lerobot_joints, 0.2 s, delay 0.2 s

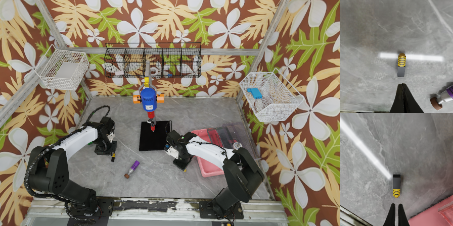R joints 42 89 59 -59 0 -11, 193 -130 57, 0 0 -100, 80 -59 0, 5. L joints -9 88 57 -60 0 -12, 245 265 58, -3 0 -100, 5 -100 0, 3. Camera -127 -66 871, 64 1 -77, 2 -100 0
{"right_j1.pos": 42.5, "right_j2.pos": 89.0, "right_j3.pos": 58.5, "right_j4.pos": -58.6, "right_j5.pos": 0.4, "right_j6.pos": -11.1, "right_grip.pos": 5, "left_j1.pos": -9.0, "left_j2.pos": 88.2, "left_j3.pos": 57.1, "left_j4.pos": -59.8, "left_j5.pos": 0.2, "left_j6.pos": -11.8, "left_grip.pos": 4}

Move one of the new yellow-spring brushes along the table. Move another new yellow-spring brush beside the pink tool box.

{"right_j1.pos": 42.3, "right_j2.pos": 89.7, "right_j3.pos": 59.0, "right_j4.pos": -58.3, "right_j5.pos": 0.4, "right_j6.pos": -10.7, "right_grip.pos": 4, "left_j1.pos": -9.1, "left_j2.pos": 88.4, "left_j3.pos": 57.7, "left_j4.pos": -58.8, "left_j5.pos": -0.1, "left_j6.pos": -12.0, "left_grip.pos": 3}
